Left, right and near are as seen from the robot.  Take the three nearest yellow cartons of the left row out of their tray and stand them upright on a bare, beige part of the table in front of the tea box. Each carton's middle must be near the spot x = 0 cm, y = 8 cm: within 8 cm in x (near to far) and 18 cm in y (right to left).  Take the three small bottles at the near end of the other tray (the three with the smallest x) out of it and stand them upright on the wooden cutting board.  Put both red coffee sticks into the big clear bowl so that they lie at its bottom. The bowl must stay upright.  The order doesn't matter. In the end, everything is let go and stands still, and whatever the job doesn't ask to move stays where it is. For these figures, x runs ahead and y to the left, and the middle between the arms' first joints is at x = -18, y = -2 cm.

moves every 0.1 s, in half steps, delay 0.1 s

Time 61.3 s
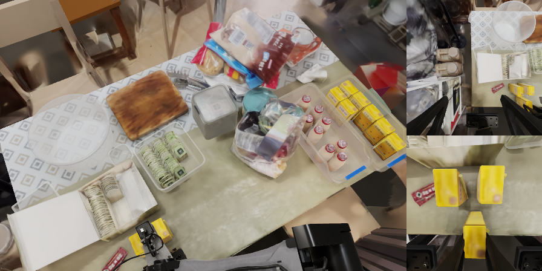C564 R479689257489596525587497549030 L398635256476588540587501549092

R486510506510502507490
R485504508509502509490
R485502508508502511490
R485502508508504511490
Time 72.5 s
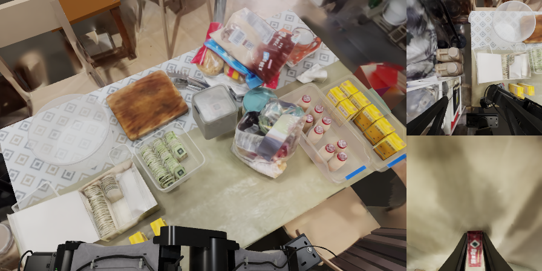C564 R436706252492599492419498559025 L398635256476588540587501549092

R512508499500498496475
R507490499500498500490
R503476499501498503490
R504448502502498510490
R503422504500498518490
R504384506500498527490
R495346509501498538490
R482352509501498538490
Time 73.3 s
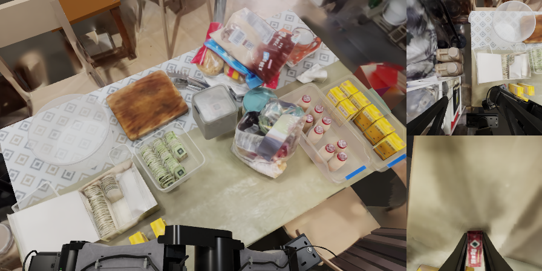C564 R440702252491599492419497559025 L398635256476588540587501549092

R480338521498506544490
R486338531494514542490
R493350548488528537490
R494358555483536534490
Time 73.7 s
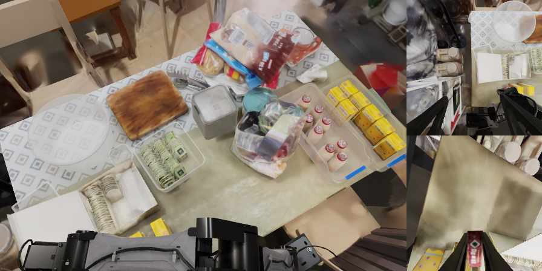C564 R439689256479597493423488562025 L398635256476588540587501549092

R500378558478542529490
R503392555476544526490
R503396551476544526490
R504394549477544528490
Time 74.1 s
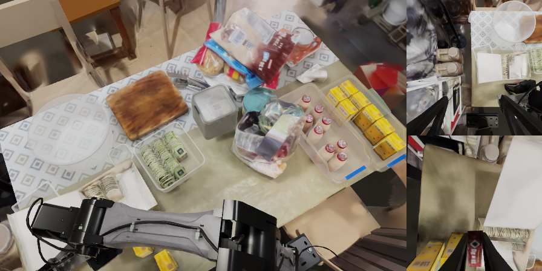C564 R439679269469595491443489581025 L398635256476588540587501549092

R504392549477544531490
R502390553479544532490
R495388558482544536490
R487388561484544539490
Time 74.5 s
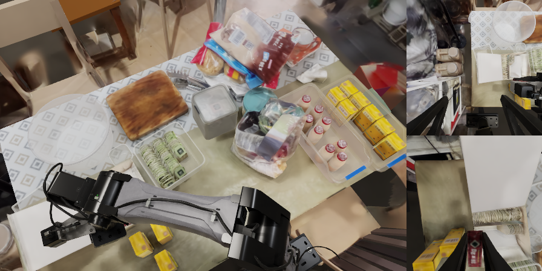C564 R442675279464593490465497594025 L398635256476588540587501549092

R477386567488544546490
R468384571492544547490
R458382577497542550490
R451380583500542552490
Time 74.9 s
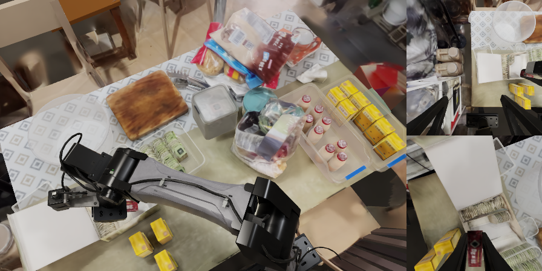C564 R442672289457590493486501599025 L398635256476588540587501549092

R451384565504532549490
R443384568507528548490
R434386572509526547490
R429386583511528548490
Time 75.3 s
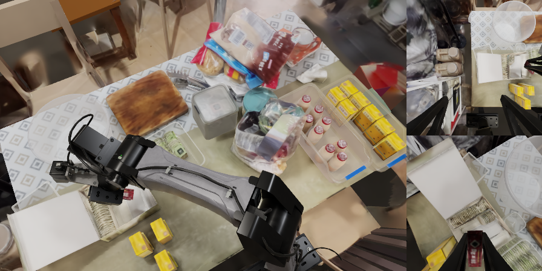C564 R438668300447585500506503600025 L398635256476588540587501549092

R421398592514528548490
R421410594515528541490
R420412596518528540490
R436408577518522536490
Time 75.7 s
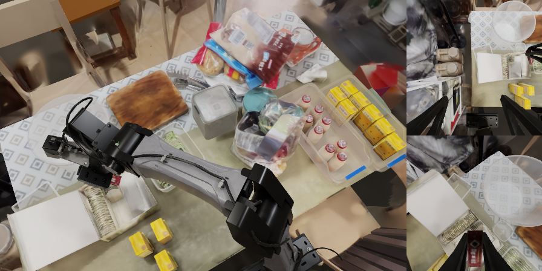C564 R431666309440580507517504598025 L398635256476588540587501549092

R439404579519524537490
R436400586521526538490
R434400590523526539490
R433402596523528539490
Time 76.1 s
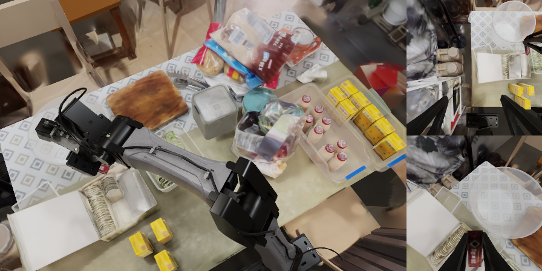C564 R424665318437576515527504596025 L398635256476588540587501549092

R436402600523528539490
R446400580522522536490
R450398576523522534490
R453396570521522533490
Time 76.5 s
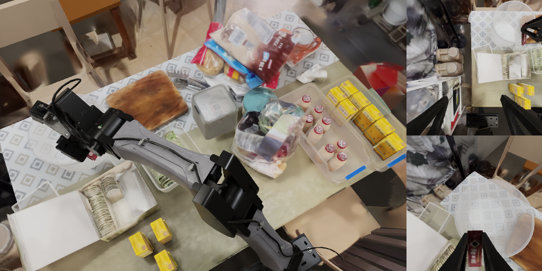C564 R417665329435571525538502592025 L398635256476588540587501549092

R456394565521518533490
R462402561520518531490
R469406556521516529490
R467404555521516529490
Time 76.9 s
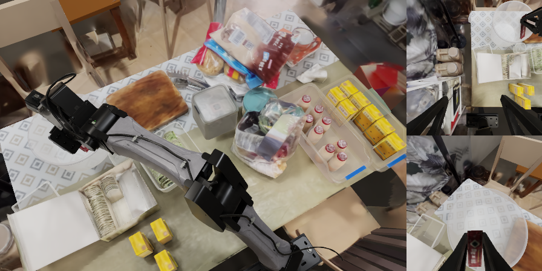C564 R413664335434568531544502590025 L398635256476588540587501549092

R472404546519514528490
R475402545519512528490
R478402543520510526490
R479404541520510526490
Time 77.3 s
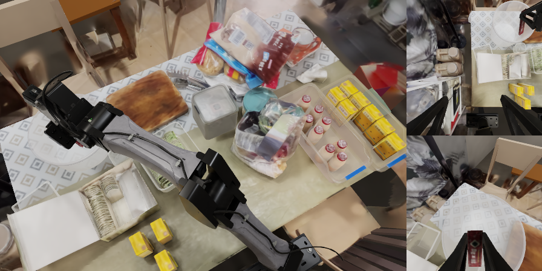C564 R410663338433566535548501588025 L398635256476588540587501549092

R479406541519510525490
R480410539517512524490
R483410534518510523490
R491414527517508520490
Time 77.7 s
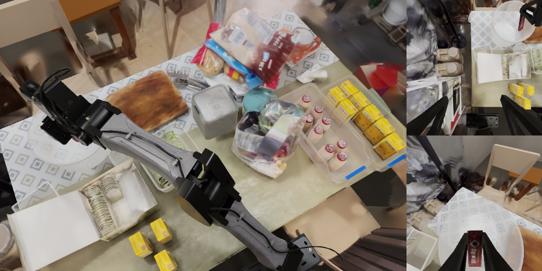C564 R408662341432563538550501587025 L398635256476588540587501549092

R495416522515506519490
R494416520515506519490
R494416520515506519490
R494416520515506519490
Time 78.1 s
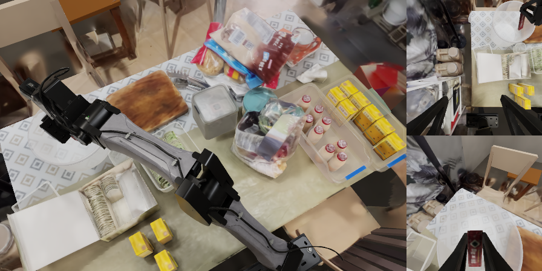C564 R407662342433562539551500586025 L398635256476588540587501549092

R494422517513504518490
R495436513511502514490
R496450507508502511490
R498466504504500509490
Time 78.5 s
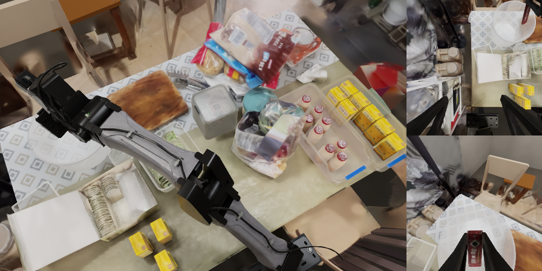C564 R407655345430557544553499585025 L398635256476588540587501549092

R498478499504500506490
R500484496
R503488495
R505492494
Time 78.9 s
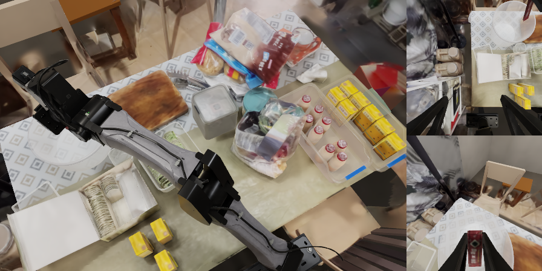C564 R406653345429554545553499585025 L398635256476588540587501549092

R505490494
R505486496
R503484495
R502490496
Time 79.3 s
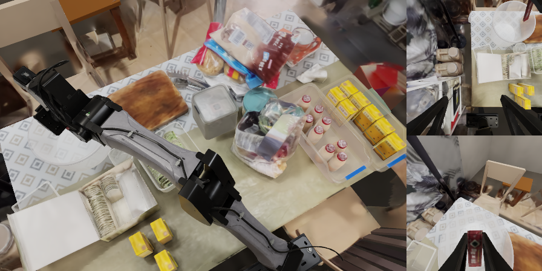C564 R407652345429554545553499585025 L398635256476588540587501549092

hold
R498508499
R498510499
R498510499
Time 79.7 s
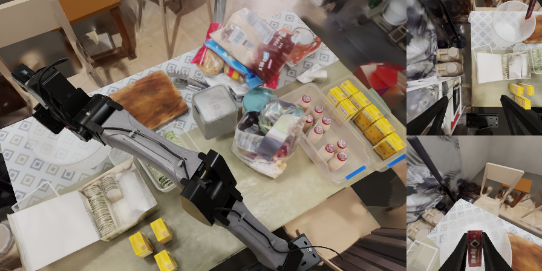C564 R407651345429554545553499585025 L398635256476588540587501549092

R498510499
R496528500497500496490
R494544504496500494490
R490572506496500491490
R486594511494500490490
R486594511492500489490
R480610512493500487490
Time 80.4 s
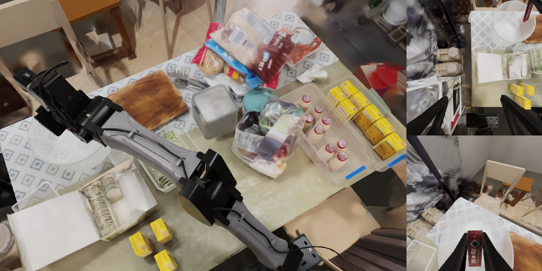C564 R407655345429555544553500585025 L398635256476588540587501549092

R478632513490500484490
R477642515490500484490
R478648516490500484490
R479630514493500487490
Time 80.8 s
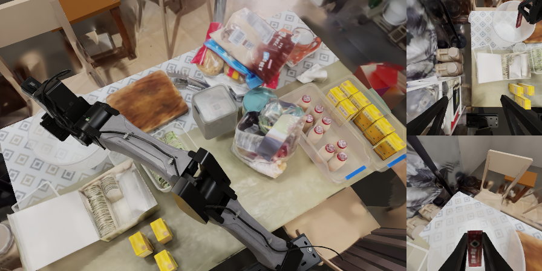C564 R405666346432560543553500585025 L398635256476588540587501549092

R479606514496500491490
R482594513495500493490
R483586511496500494490
R486580511496500494490
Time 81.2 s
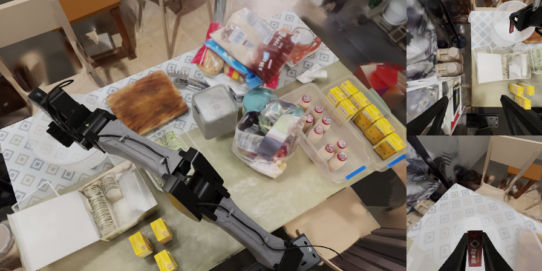C564 R404678347435564541553499585025 L398635256476588540587501549092

R487570509
R487566507
R489566508
R489566508
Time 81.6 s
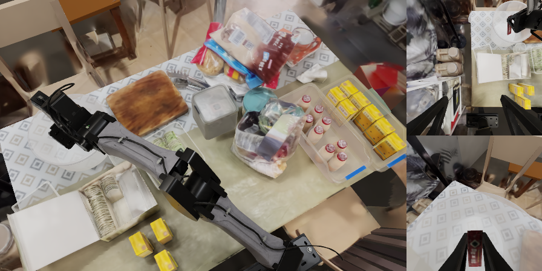C564 R403681347435564541553499585025 L398635256476588540587501549092

R490572506496500494490
R493580505495500493490
R493582505496500491490
R493572505495500493490
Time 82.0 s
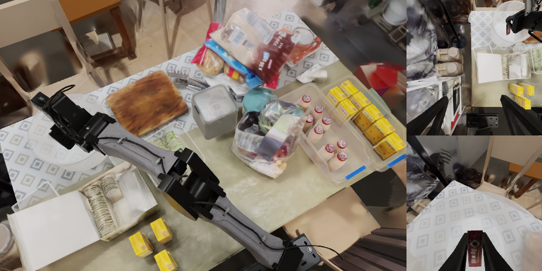C564 R402685348436565541553499585025 L398635256476588540587501549092

R493562505496500494490
R494554504
R496552503496498494490
R496552503496500494490
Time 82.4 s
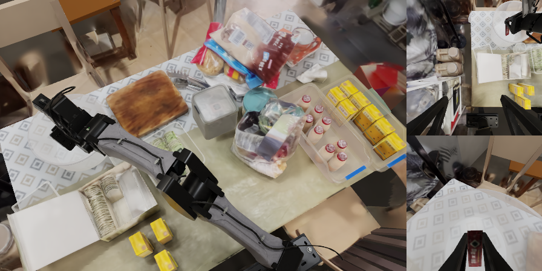C564 R402686348436565541553499585025 L398635256476588540587501549092

R496554503496500494490
R500554500496498494490
R503544499496500494490
R501522498
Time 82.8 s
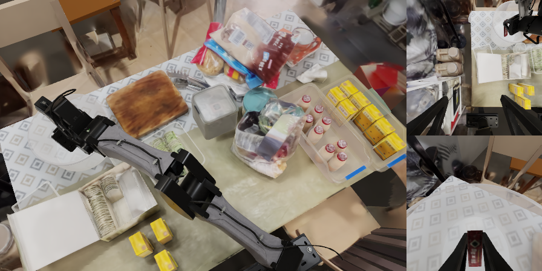C564 R401691348437567540553499585025 L398635256476588540587501549092

R500508500
hold
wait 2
R500500500500500500514
R500500500500500500513
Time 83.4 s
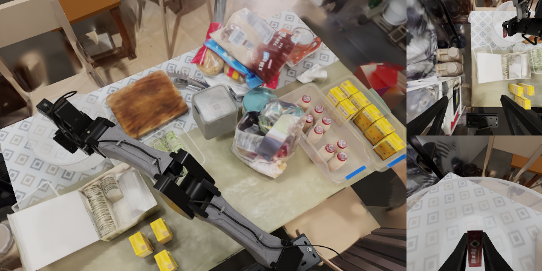C564 R401692348437567540553499585026 L398635256476588540587501549092

R500500500500500500511
hold
hold
hold
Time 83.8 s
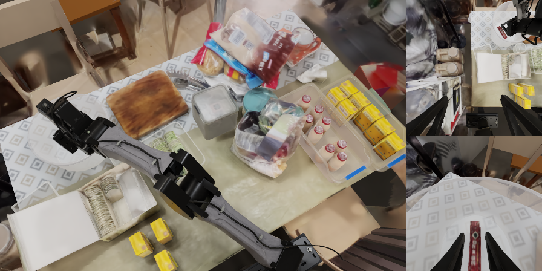C564 R401692348437567540553499585037 L398635256476588540587501549092

R504470497501500503500
R507442495503500504500
R516402490505500507500
R522364487508500511500
R532324481510500516500
R525328486511500519500
R529320483512500520500
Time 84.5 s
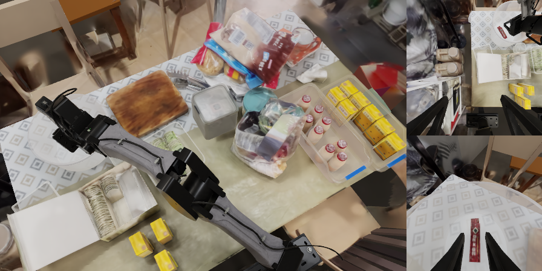C564 R404681346436565541553500585037 L398635256476588540587501549092

R541346485511500517500
R557370484509502513500
R568388490508504511500
R572390499509506513500
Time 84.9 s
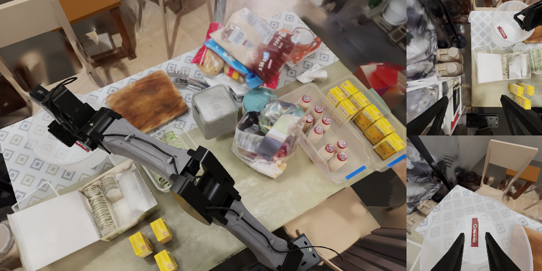C564 R410669344434563542554500584037 L398635256476588540587501549092

R579398504510508512500
R581408503508508511500
R589414502509508509500
R593418503507508508500
